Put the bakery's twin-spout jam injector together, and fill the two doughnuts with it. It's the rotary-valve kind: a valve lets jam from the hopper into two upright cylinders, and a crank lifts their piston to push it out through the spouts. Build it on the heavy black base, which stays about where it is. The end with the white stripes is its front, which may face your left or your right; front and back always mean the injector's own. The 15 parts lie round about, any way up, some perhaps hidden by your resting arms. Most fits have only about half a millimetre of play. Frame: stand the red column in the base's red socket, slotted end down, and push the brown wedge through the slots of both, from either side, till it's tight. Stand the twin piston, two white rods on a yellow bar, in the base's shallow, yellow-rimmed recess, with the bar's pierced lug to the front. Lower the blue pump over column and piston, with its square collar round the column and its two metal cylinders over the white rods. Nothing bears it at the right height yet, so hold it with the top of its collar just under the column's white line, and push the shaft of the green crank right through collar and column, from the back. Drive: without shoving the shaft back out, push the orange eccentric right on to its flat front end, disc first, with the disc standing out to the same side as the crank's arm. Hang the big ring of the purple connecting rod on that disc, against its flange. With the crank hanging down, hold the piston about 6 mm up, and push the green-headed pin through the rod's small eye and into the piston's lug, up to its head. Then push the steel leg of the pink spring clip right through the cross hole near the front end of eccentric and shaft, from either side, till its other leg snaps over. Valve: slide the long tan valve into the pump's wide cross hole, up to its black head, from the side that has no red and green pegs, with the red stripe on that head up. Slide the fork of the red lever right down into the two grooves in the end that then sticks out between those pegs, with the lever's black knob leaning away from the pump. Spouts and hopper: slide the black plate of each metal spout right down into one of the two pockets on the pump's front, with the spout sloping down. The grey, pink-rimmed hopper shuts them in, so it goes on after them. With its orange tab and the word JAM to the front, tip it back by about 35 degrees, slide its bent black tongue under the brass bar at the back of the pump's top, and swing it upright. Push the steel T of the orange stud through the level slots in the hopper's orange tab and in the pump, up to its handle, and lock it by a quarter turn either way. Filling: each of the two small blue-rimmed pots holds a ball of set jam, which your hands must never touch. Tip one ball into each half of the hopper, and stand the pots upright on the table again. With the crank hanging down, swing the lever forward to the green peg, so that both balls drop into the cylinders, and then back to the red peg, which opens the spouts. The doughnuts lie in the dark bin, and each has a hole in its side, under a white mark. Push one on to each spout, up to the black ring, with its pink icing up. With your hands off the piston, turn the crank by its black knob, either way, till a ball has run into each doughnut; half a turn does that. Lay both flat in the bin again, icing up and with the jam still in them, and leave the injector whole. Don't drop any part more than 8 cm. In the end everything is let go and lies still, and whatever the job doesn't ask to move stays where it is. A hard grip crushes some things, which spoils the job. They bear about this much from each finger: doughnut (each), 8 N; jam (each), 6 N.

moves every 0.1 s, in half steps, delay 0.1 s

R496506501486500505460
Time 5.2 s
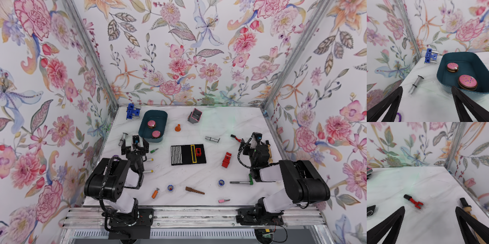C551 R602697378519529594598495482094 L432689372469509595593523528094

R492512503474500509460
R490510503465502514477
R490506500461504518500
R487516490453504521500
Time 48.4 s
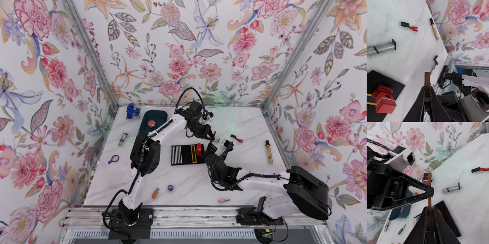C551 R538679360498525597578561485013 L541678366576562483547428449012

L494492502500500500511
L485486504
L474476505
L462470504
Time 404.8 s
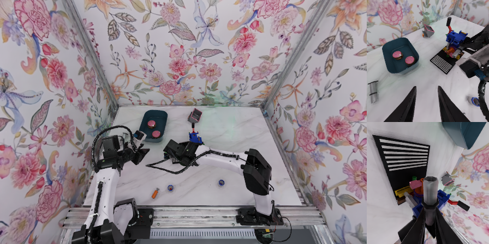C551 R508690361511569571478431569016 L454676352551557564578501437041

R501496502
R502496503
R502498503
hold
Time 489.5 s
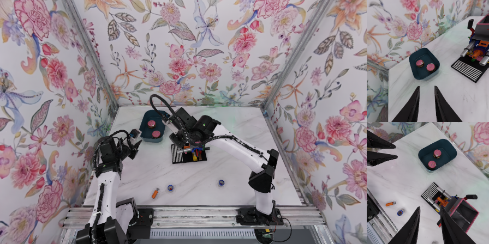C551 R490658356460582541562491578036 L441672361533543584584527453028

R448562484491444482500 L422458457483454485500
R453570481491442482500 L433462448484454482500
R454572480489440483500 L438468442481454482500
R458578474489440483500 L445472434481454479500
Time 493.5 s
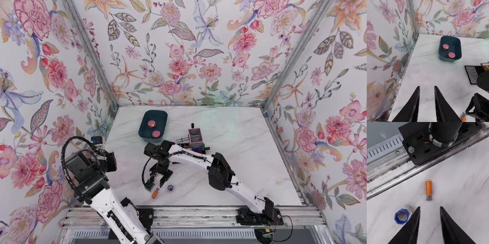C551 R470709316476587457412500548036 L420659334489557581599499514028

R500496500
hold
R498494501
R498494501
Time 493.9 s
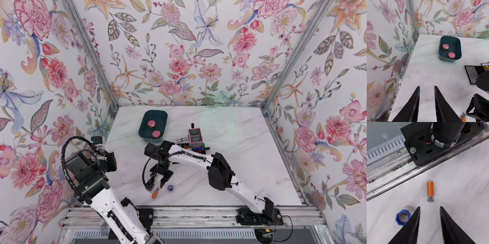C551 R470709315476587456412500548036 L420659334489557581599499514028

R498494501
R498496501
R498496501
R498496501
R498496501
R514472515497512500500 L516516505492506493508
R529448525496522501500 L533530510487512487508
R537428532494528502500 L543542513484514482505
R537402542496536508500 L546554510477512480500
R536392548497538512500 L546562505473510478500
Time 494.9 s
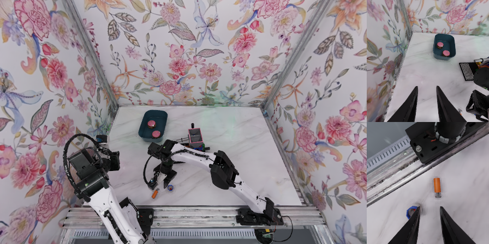C551 R476705317475586455417505556036 L426662336500561580600495504036

R540404540494538509500 L548570501470508477500
R544414534493538508500 L549578495467508480500
R548424534493540508500 L552580488464508482500
R547432529495538506500 L547574486465506484500
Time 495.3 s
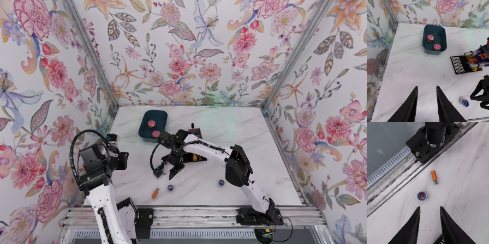C551 R485693322467584458429506570036 L435669337514569571599486494036

R550432532496540508500 L550576480463506488500
R552430536497542510500 L552578476460508490500
R549440531498538507500 L545572473462506494500
R553444533499540508500 L545574466460506498500
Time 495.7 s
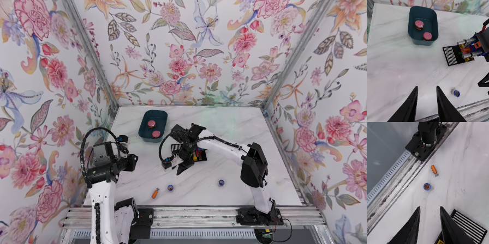C551 R495685326459583463443508582036 L445676336525577559597480486036

R557448535499542508500 L545578460457506500500
R552458528498538507500 L540570460463506501500
R554456534500540510500 L535572453461506505500
R558460534500542510500 L534574446460508510500
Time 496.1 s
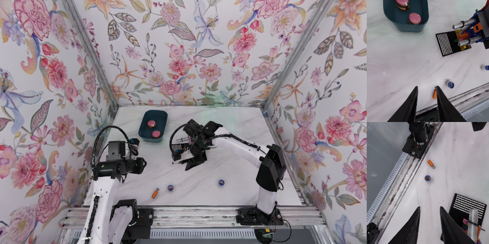C551 R505679330452583470460509591036 L453684332530585544595477481036

R550468530500536510500 L530566450466508511500
R554468534503540510500 L525568441464508515500
R558470536504542512500 L521568436463508521500
R547476529503534510500 L514560442467506520500
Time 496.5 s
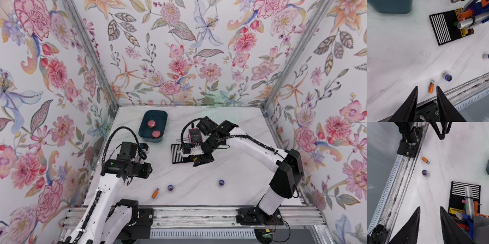C551 R516677333446582479478511597036 L460691325530591529594478473036

R554474534504538512500 L507562437468506524500
R556476540507542512500 L501562432469508529500
R547484532506534511500 L498554438472508526500
R554480537507538512500 L490556434473508531500
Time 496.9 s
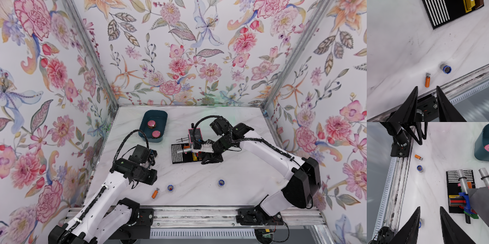C551 R527676336441580489497511599036 L466697317525596514592481464036

R557482542509540516500 L483556432477508535500
R547488532507534512500 L481548439481508532500
R554484537510536513500 L474544442483508533500
R556484540514538515500 L467542447485506537500
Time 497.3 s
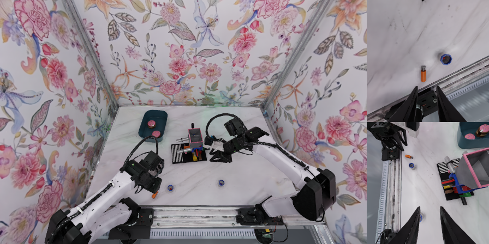C551 R536675339438578501515510598036 L467702310516599505590487458036

R545488533511532512500 L469538453487506533500
R555486539513536513500 L468530464491500527500
R558484544515538516500 L467520480495494519500
R549490535513532513500 L468516484496494518500
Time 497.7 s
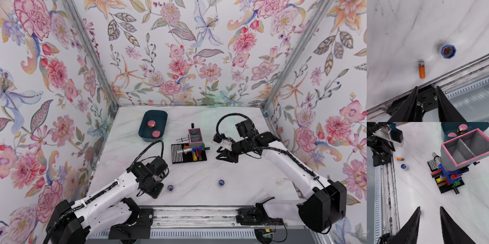C551 R546676342436575514532509594036 L467705306508600501589493454036

R558488536515536513500 L471516485497496515500
R560484540518536514500 L471516485497496515500
R550486532517530512500 L475512487497496512500
R559484538520534513500 L483506491497498510500
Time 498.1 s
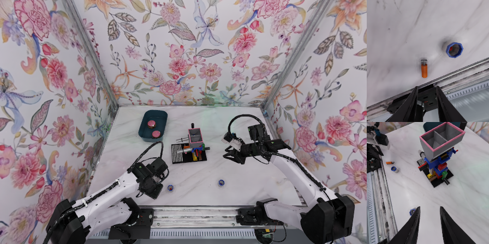C551 R557677346437572529550508586036 L464706305504600500590497456036

R565484539523534513500 L492502496
R554486532518528511500
R557484532520530510500
R550482530522526509500
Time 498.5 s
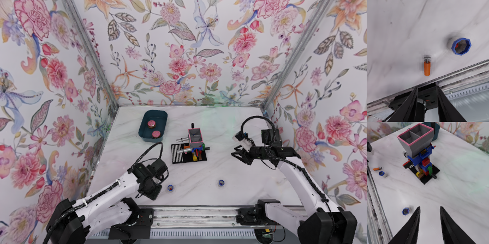C551 R566677348440568543562506578036 L463706305501600500590499457036

R552484526522526509500
R545482526520522507500
R534480525519516505500
R529482521518514504500
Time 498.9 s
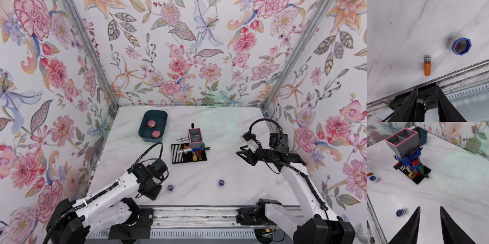C551 R573678349444564553571504570036 L463706305501600500590499456036

R527482519518512504500
R526480518517512502500
R525480519517510502500
R523482517516510501500
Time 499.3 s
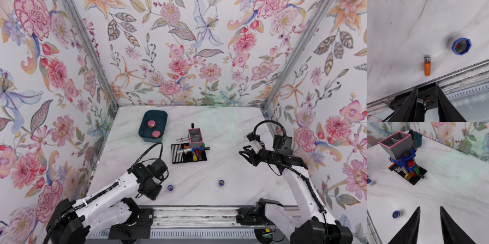C551 R577678350446561558575503566036 L463706305501600500590499456036

R523484517516510501500
R521484517514510502500
R515482516513506500500
R509482516513504500500
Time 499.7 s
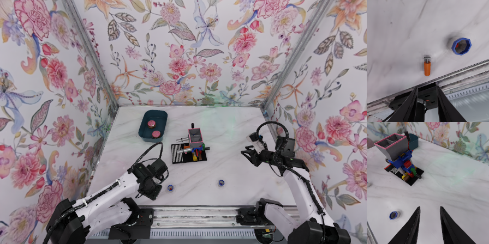C551 R579678351448560561577503564036 L463706305501600500590499456036

R508482514512504499500
R508484514512504499500
R508484514512504499500
R507486512509504498500
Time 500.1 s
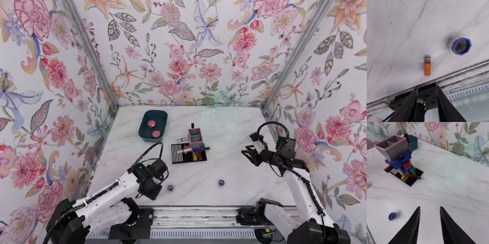C551 R580677351448558563577501563036 L463706305501600500590499456036

R504492509
R504496505
hold
hold
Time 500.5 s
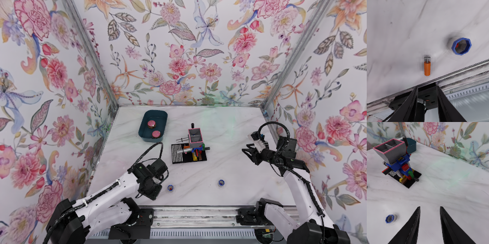C551 R580676352449556565578499563036 L463706305501600500590499456036

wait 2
L500514500
L500530500
L500544500
L505542506502500499500
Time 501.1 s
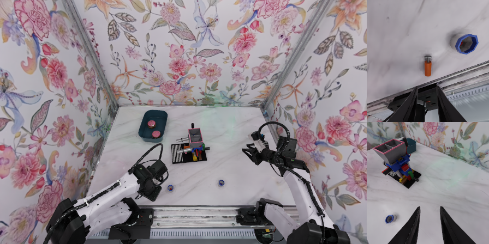C551 R580676352449556565578499563036 L462710303500600498590499456036

L508534511
L513528513
L511524512505500496500
L510520510
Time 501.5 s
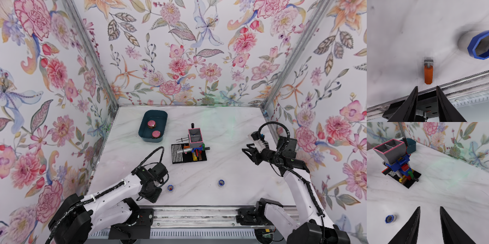C551 R580676352449556565578499562036 L462716304499600498590500456036

L507518510
L507512510
L506512508
L505514506
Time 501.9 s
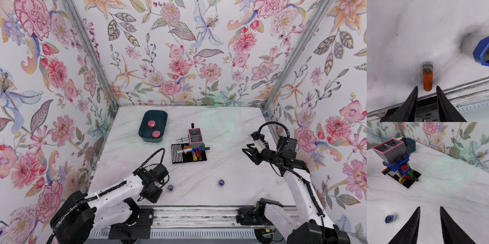C551 R580676352449557565578499562036 L463718304500600498590499456036

L504516505
L504512505
L505506506
L505502506
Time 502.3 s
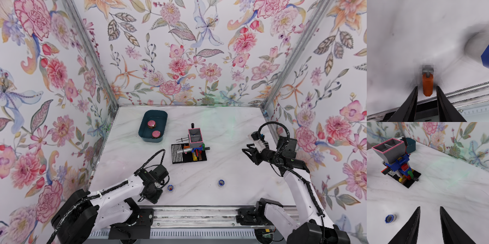C551 R580676352449557565578499562036 L462720304499600498590500456036

L504500505
L502500503
hold
hold
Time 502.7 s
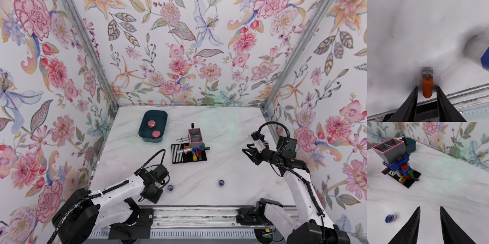C551 R580676352449557565578499562036 L463720304500600498590499456036

hold
hold
L500500500500500500464
L500500500500500500464
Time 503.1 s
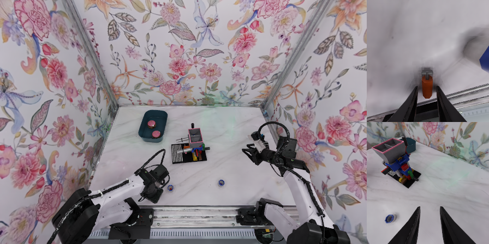C551 R580676352449557565578499562036 L463720304500600499590499456016

L500486500500500500485
L500474500500500500486
L501452502502500499486
L502434503
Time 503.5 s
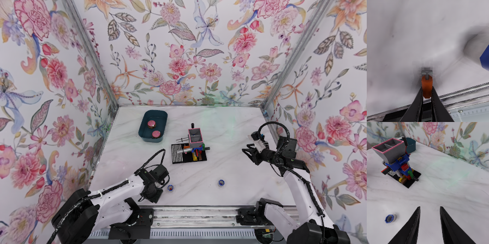C551 R580676352449557565578499562036 L463719304500600498590499456015

L502446503
L495468496
L491486492496500505490
L494490495
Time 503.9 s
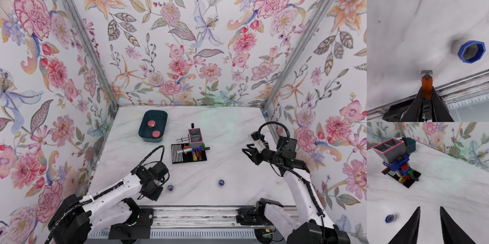C551 R580676352449557565578499562036 L463713305501600499590499456015

L499490498
L501488502
L502490503
L502492503
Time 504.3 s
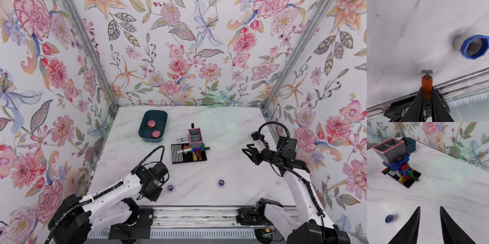C551 R580676352449557565578499562036 L463712304500600499590499456015

L500496503
hold
hold
hold
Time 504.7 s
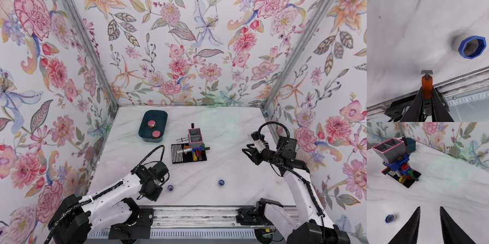C551 R580676352449557565578499562036 L463712304500600499590499456015

hold
R488488504492498509514 L510480523508506501490
R479478509484500515514 L520460545517512502490
R473470513480500520508 L525452556522516503490
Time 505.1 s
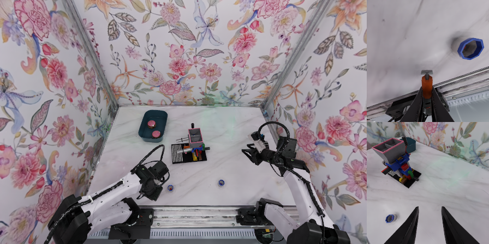C551 R580676353449558563579503562049 L464709307501600503590501456015

R467462515477500523500 L525450559526518508490
R464464512474500525500 L520452555527520512490
R461466512471500527500 L520450560527520512490
R460466510469500529500 L523446563530520513490
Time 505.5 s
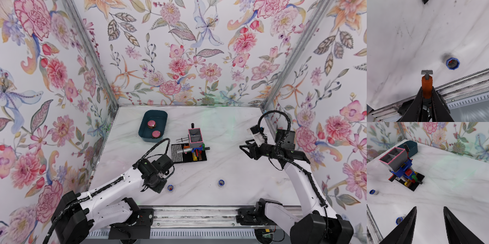C551 R576671356444560557578516560050 L469700316499599516586509449015

R456466508467500530500 L524446565531520514490
R458466507469500529500 L523450560531520514490
R455468507466500528500 L526450561532518516490
R453468508463500528500 L529448564534518515490
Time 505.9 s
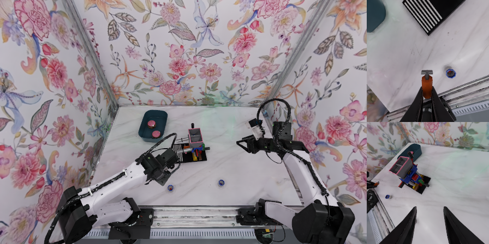C551 R571667358438561549576533555050 L474691325497595531581521445015

R456470508467500525500 L530450560533518513490
R455470507464500525500 L536450563534516512490
R454470505464500525500 L545448566538518511490
R455472504465500524500 L546452563537516509490
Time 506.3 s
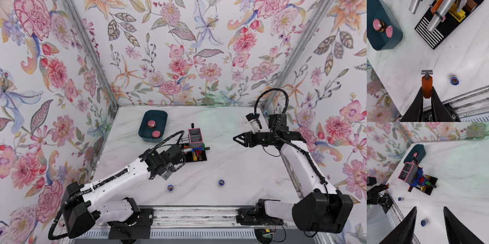C551 R566663361433562540573548548050 L478683333495589545575534443015

R452474504463502524500 L553450566539516508490
R451474502460502523500 L557448568540516507490
R452476504463500521500 L559450564539516505490
R452476504462500519500 L566452563541516504490
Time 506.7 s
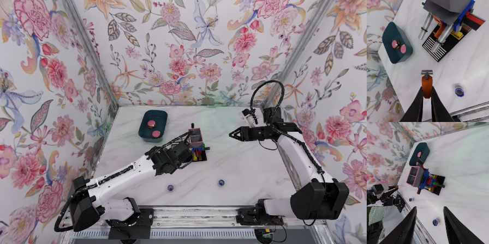C551 R560660362428562531569562538050 L486676341496580559569546443015

R453478501459502519500 L570450565541516504490
R454480500461502518500 L570452562540514502490
R452480499461502518500 L576452563541516501490
R452482499458502517500 L579450563543516500490
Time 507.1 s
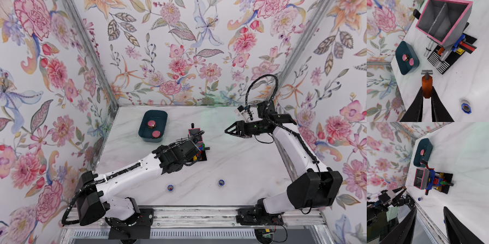C551 R555657364425562522566571526050 L494671348498570571563556446015

R453482501459502516500 L579452561542516498490
R447482500454502515500 L583450563543516497490
R442482496448502514500 L586446563545516496490
R434482495443502514500 L568456549535512496490
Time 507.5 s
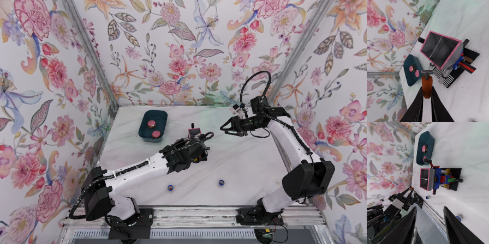C551 R548655366422561512562578511050 L504667355504557582557566451015

R431486492440504513500 L547464535525508493490
R433490488437506510500 L529470521518504494490
R435490487437506510500 L519476515512502493490
R452492486450504508500 L517482512511500494490
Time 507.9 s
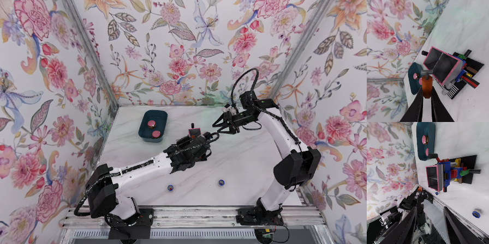C551 R538653366420560499559580489050 L508665358506552585555570454015

R456496486455504507500 L516484511508500494490
R461496485458504504500 L514488509508500494490
R459494489461502505500 L512492506505500496490
R463496491467500503500 L507496502
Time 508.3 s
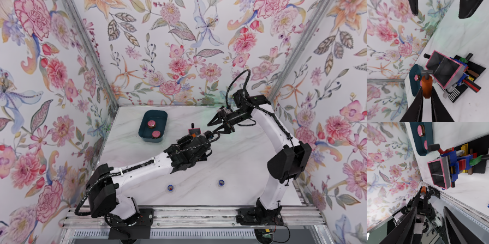C551 R533652365419558491558577474050 L509663359507548587557570457015

R469500489470500503500 L503500500
R473502488471500502500
R472500486472500503500
R470500490474500502500
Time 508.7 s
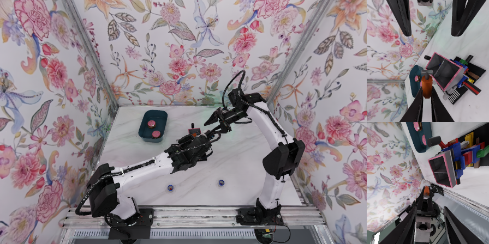C551 R530652365419557486558574466050 L510663360507548588557570457015

R470500490474500502500
R476500491477500503500
R481502492482500503500
R487502493487498503500
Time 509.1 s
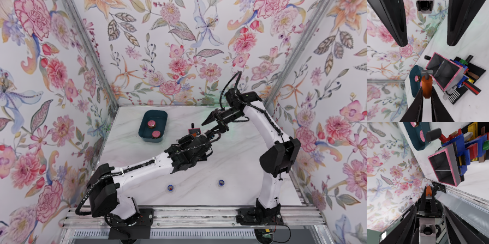C551 R527652364419556482558571460050 L510662360507548588557570457015

R488502494490498503500
R488502494491498504500
R488502497491498504500
R489502496492498503500
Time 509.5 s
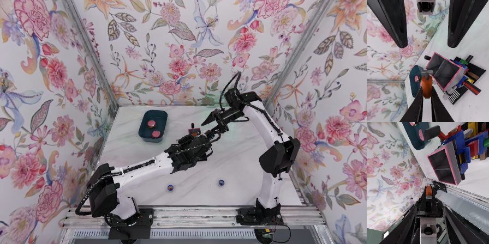C551 R527652364419555481558571459050 L510662360507548588557570457015

R493502498
hold
hold
hold
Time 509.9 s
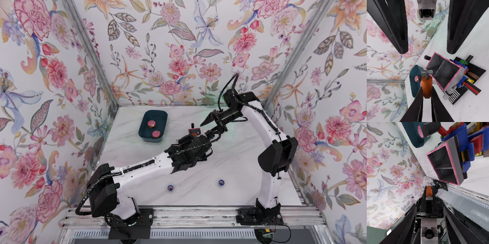C551 R526653364418554479557570457050 L510662360507548588557570457015

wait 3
R490506497
R478512494
R467520490501500502500
R464522489
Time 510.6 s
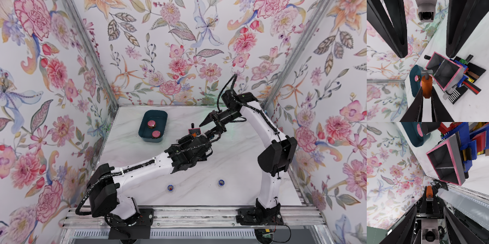C551 R523655363419554477558568455050 L510663359507548587557570457015

R476508495507502502500
R480494497511502504500
R484490499512502506500
R484492495511502504500
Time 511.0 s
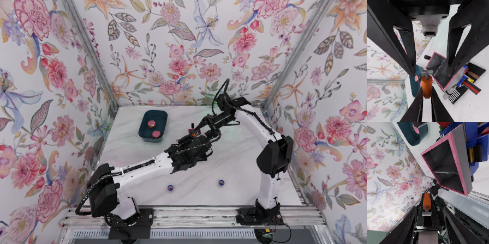C551 R519659362419553476558568455050 L510663359507548587557570457015

R485496494510502503500
R486494495510502503500
R489494496510502503500
R488494497510502503500
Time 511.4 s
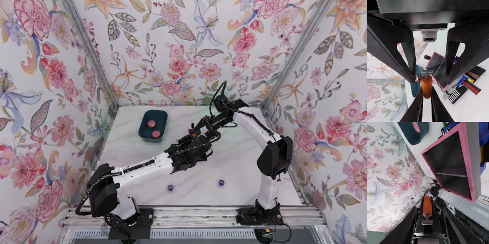C551 R516660361419553476557568455050 L510663359507548587557570457015

R492494496508502501500
R495490496508502501500
R500488497510502500500
R503488498510502500500
